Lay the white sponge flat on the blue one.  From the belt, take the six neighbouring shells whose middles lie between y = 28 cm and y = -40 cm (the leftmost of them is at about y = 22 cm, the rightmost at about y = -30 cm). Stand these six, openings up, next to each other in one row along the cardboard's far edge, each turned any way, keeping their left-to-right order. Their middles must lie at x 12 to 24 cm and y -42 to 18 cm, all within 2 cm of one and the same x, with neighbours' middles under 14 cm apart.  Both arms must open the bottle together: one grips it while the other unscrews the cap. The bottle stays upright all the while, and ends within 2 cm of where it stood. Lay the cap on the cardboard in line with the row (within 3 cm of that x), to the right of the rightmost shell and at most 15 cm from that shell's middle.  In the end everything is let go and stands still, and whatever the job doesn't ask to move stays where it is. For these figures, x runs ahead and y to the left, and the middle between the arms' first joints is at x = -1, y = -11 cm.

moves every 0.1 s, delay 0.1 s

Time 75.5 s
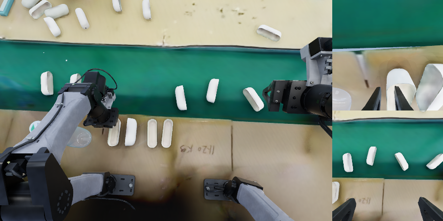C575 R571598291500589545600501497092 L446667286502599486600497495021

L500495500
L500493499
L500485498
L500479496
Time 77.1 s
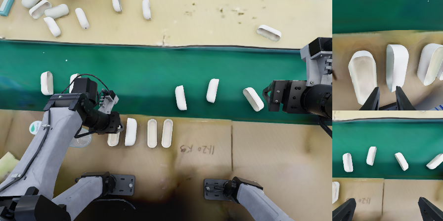C575 R571598291500589545600501497092 L459658281533594495595467500025

L509497504506499493500
L507497503505500494500
L507498502505500495500
L506498501504500495500
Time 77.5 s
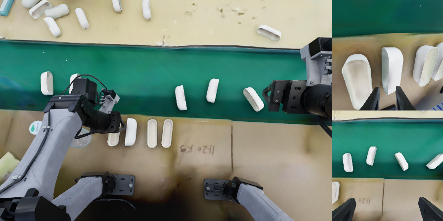C575 R571598291500589545600501497092 L460658282536593497593464500025

L505498501504500496500
L503498501503500497500
L502500501
hold
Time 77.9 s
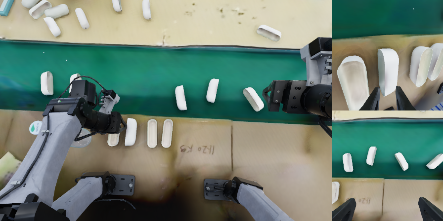C575 R571598291500589545600501497092 L462657282540592500592460499025

hold
hold
hold
L502505498
L504509497499501501500
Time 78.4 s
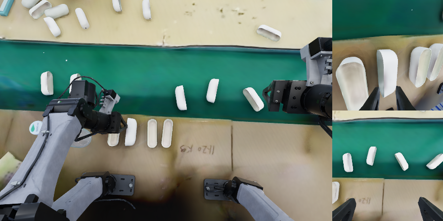C575 R571598291500589545600501497092 L462657283541591501591459498025

L508517497
L511521499
L512524501
L511525504
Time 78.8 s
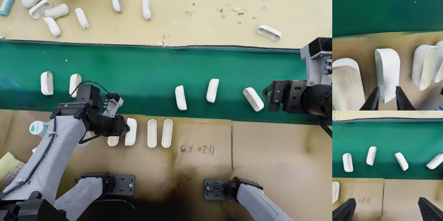C575 R571598291500589545600501497092 L464662280541591499591459496025

L508518506
L505513505
L502508504499498501500
L500508502498498502500
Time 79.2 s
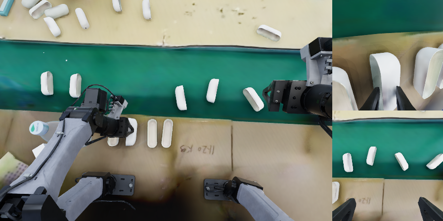C575 R571598291500589545600501497092 L467666280542591500591459496025

L499507502498498502500
L499507502497498503500
L499507501497498503500
L498507501498499503500
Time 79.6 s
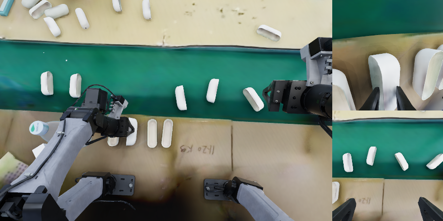C575 R571598291500589545600501497092 L467666281542591500590458497026

L498505501498499503496
L500504501499499503500
L502504501499499504488
L503504500499499504490
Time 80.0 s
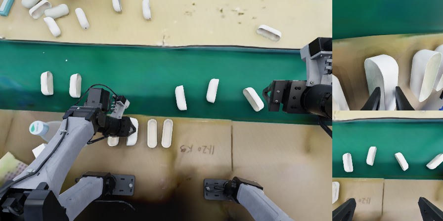C575 R571598291500589545600501497092 L469666281544590499590456497021

L503503500499499504488
L503502500499498505492
L501502499499498505490
L502500498
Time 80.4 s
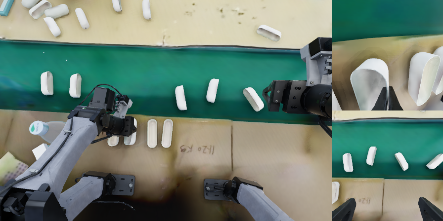C575 R571598291500589545600501497092 L471667281541591500591459497003

L501496498
L501491498
L500482498
L500473500
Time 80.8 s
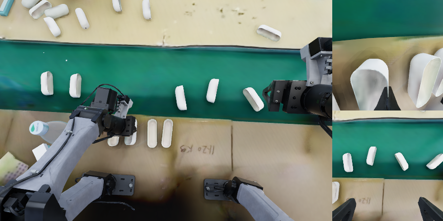C575 R571598291500589545600501497092 L471667281540592500592460499000

L501469500
L501470499
L501478495
L500484494
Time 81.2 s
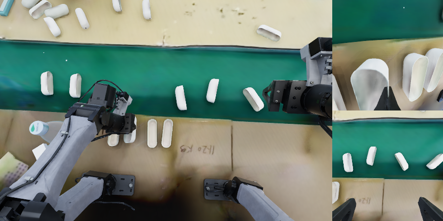C575 R571598291500589545600501497092 L471662283540592501592460498000

L500487495
L500487497
L501487499
L501487499
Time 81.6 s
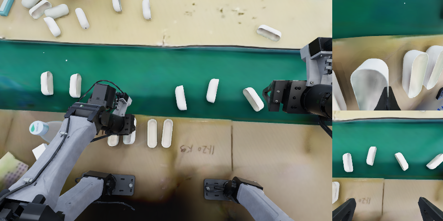C575 R571598291500589545600501497092 L471662282539592499592461499000

L501489499
L500493498
L500498497
hold
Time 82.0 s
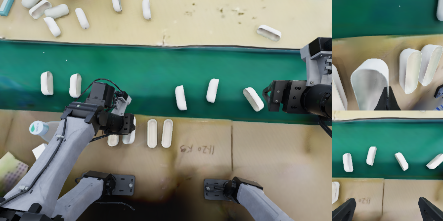C575 R571598291500589545600501497092 L471658281539592500592461499000

hold
hold
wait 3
L501501501501501504500
L501502501501501508500
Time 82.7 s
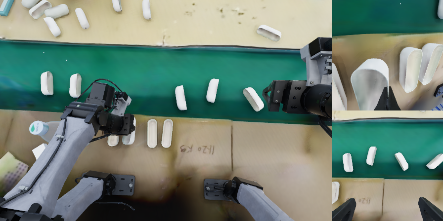C575 R571598291500589545600501497092 L471659281539592500592461498000

L502504501500502517500
L500506501500501524500
L498508501500500529500
L494512499499497532500
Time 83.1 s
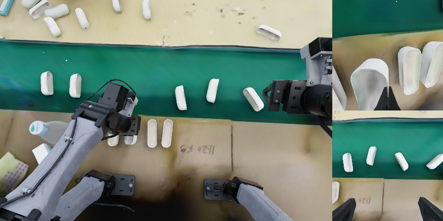C575 R571598291500589545600501497092 L475658281526597500596475491000

L489517499498495528500
L487519500498495524500
L486520501499494516500
L488521502499495511500
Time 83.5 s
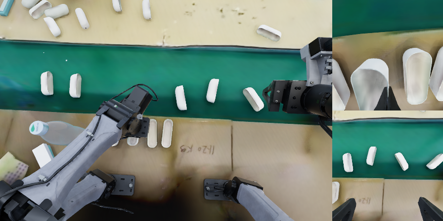C575 R571598291500589545600501497092 L475662280503600500599497490000

L491519501500497506500
L493521501500498505500
L493520499499498504500
L494518499499499504500
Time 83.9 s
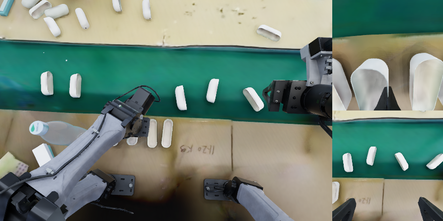C575 R571598291500589545600501497092 L474665280498600501600502492000

L494516499499499503500
L494514498499499503500
L494514498498499504500
L494513498498499504500
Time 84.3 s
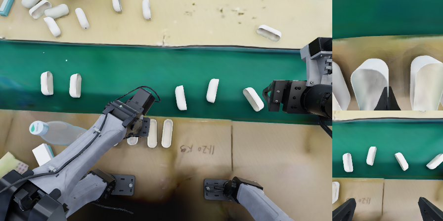C575 R571598291500589545600501497092 L474666281498600501600502493000

L494513498498499504500
L494510497499499503500
L496506499
L498502500
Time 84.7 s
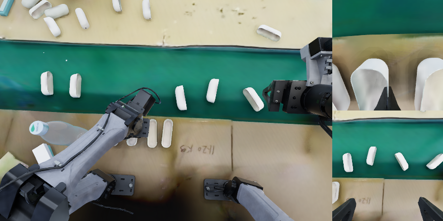C575 R571598291500589545600501497092 L472669280495600500600504493000

hold
hold
hold
hold
R495506502499499502500 L500500499499500500522
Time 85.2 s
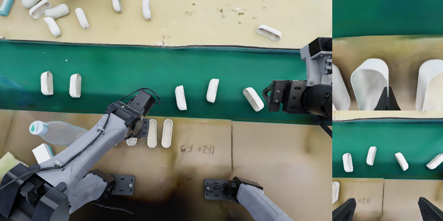C575 R571598291500589545600501497092 L472669280495600501600505494000

R490512504498498503500 L500500499499500500522
R477529511494496508489 L500496499499500500515
R464542518492494512489 L500492500
R454553524491493516484 L500480500
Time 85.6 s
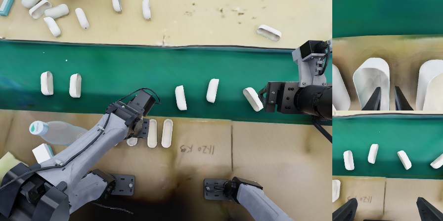C575 R568603292497591542600504499085 L472669280495600500600505494021

R449559529490494518489 L500469500
R446560531490494519484 L499454502501500499500
R445559533491494520489 L496446501503500499500
R444558533491494521485 L487437503506500499507
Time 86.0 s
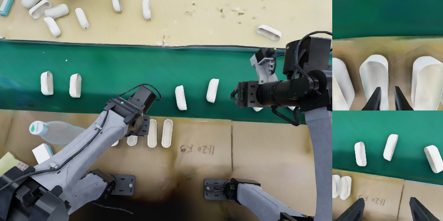C575 R554622298479594527598520506064 L473663282495600501600505494021

R443559532491494522490 L478434506508499500507
R441559531491494522484 L467431511511498501512
R441559529490493522489 L463430513514499501509
R443555526490493521486 L461428514516500501513
